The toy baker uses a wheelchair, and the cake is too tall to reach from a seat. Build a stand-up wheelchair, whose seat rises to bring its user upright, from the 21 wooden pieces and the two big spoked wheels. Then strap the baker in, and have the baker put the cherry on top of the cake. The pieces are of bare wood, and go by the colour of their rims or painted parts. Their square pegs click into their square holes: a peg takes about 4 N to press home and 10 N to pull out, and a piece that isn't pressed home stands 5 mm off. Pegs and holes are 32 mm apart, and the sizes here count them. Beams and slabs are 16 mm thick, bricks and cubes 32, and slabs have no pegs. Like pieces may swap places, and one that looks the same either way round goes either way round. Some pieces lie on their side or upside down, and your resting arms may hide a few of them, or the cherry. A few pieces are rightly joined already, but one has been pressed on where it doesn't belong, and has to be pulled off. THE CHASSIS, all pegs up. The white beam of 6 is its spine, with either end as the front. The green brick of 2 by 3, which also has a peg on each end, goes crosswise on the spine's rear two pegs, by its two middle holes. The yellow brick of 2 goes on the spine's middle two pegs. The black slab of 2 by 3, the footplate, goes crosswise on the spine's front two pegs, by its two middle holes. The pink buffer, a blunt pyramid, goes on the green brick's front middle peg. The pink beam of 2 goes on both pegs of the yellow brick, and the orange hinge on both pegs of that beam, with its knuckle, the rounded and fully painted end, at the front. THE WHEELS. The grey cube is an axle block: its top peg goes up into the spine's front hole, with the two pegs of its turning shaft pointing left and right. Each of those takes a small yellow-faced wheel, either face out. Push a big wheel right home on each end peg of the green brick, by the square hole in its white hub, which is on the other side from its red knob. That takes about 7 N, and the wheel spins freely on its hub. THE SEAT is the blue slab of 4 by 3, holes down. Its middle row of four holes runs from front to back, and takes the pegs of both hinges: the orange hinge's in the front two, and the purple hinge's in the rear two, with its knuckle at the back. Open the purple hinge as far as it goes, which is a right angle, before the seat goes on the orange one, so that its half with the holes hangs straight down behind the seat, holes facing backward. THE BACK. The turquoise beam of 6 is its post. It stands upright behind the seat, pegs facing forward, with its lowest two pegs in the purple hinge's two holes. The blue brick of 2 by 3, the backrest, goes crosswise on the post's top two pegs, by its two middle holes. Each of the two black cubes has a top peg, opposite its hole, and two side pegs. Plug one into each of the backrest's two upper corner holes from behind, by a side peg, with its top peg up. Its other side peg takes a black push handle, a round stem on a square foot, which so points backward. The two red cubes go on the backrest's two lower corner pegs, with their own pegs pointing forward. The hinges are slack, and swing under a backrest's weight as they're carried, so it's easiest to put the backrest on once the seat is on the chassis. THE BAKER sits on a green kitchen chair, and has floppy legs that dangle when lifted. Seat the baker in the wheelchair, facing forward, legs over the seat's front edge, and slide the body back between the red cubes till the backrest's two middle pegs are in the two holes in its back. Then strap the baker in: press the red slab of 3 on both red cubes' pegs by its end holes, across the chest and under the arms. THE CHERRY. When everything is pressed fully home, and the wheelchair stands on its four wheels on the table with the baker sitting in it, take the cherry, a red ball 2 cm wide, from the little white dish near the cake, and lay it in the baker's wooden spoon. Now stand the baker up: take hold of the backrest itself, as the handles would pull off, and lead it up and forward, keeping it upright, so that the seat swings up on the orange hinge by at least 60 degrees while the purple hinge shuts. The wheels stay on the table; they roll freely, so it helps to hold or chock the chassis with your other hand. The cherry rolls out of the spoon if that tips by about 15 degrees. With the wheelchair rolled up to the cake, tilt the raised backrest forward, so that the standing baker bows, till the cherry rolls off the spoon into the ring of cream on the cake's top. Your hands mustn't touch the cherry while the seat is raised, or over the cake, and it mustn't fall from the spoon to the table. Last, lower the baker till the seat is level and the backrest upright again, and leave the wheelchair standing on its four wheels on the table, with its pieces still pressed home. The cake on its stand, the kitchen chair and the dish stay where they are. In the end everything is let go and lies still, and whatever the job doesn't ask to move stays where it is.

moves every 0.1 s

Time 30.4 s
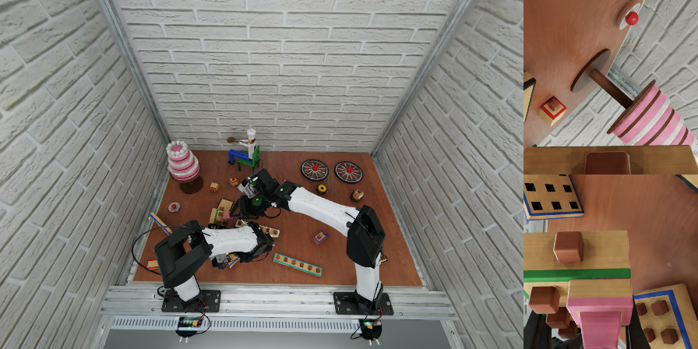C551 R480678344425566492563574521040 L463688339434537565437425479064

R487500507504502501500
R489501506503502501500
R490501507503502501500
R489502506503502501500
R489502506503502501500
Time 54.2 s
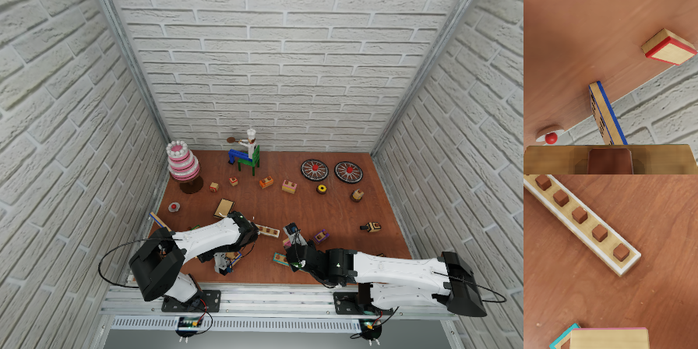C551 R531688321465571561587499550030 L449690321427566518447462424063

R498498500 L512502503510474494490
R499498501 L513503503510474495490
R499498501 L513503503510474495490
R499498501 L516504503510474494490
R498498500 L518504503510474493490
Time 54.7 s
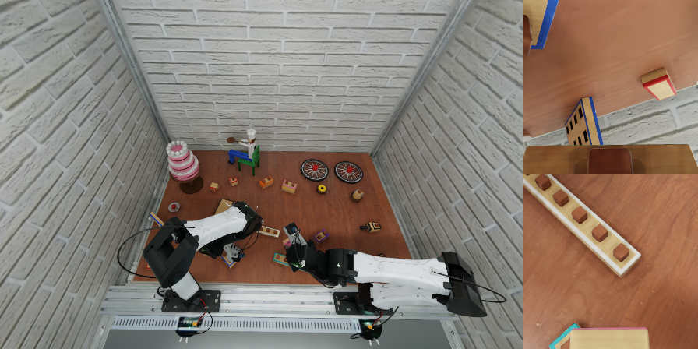C551 R531688321465571561586499550030 L454692323429570504472476407063

R498498500 L520504503510474493490
R498498500 L521505504509473493490
R498498500 L522505504508473493490
R498498500 L522506504508473493490
R498498500 L522506505508473493490
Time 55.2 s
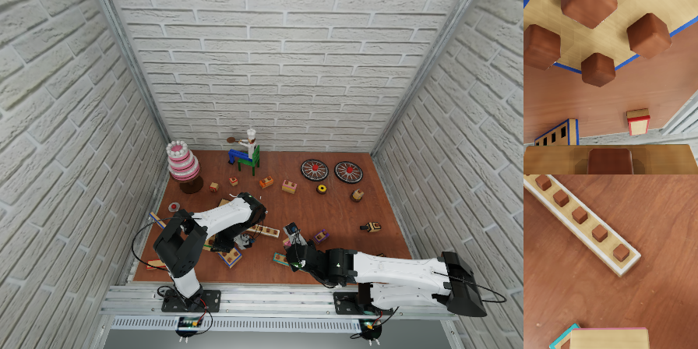C551 R531688321465571561586499550030 L462694325437577492500489401063

R499498500 L523506505508472494490
L524506507507472494490
L526506508507472494490
L530505510508472494490
L535504513509473494490
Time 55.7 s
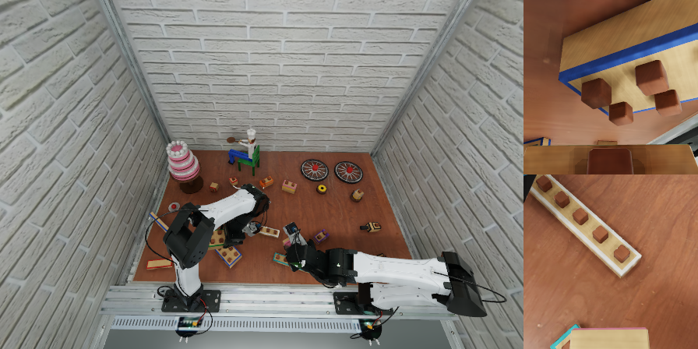C551 R531688321465571561586499550030 L471695329448583482532499405063

L538504514509473493490
L540504515508473493490
L540504514507472493490
L542504515507472493490
L542504514506472493490
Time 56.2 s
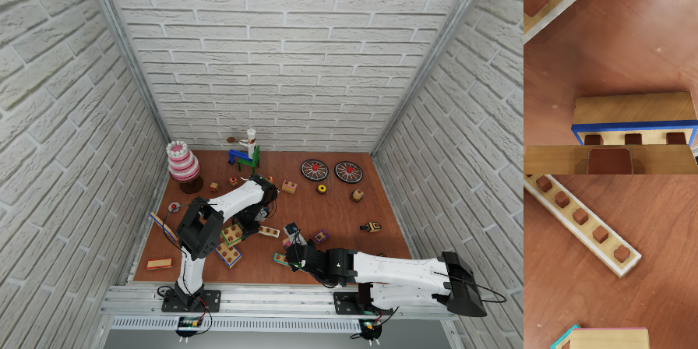C551 R531688321465571561586499550030 L485696336462590478560506420063

L542504514506471493490
L543504514505471493490
L545504515504471493490
L548502516504472493490
L551501516504474494490
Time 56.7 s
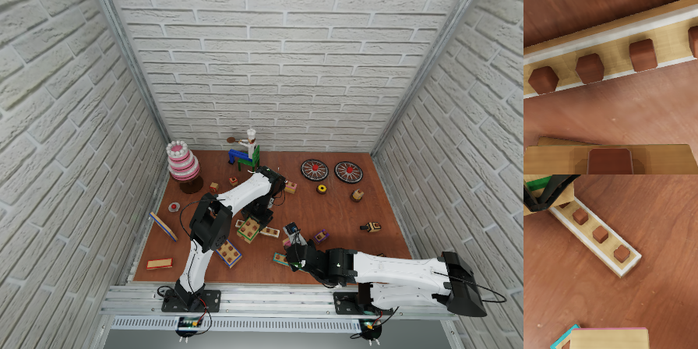C551 R531688321465571561586499550030 L500696344479595476584505446063

L541501510503480495490
L537501505501482496490
L531502502500483497490
L531502504500484497490
L526503502499487498490
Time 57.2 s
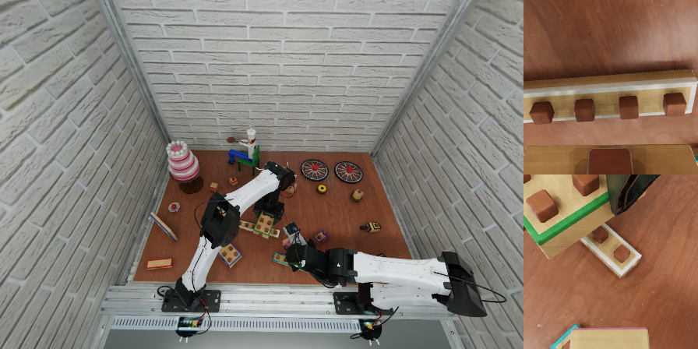C551 R531688321465571561586499550030 L513696349489597478594503465063

L519507499498490499490
L514510497497493499490
L511512496497495500490
L511514497498497499490
L512515498498498499490
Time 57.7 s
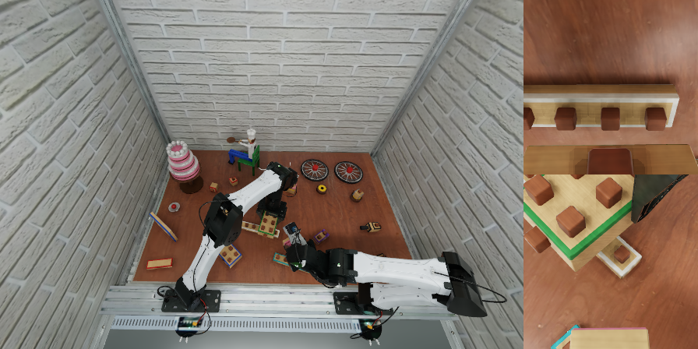C551 R531688321465571561586499550030 L515698349491597477596503472063

L513517499499498498490
L514518501500498498490
L514517501500498497490
L514514502500499497490
L513512502500500497490
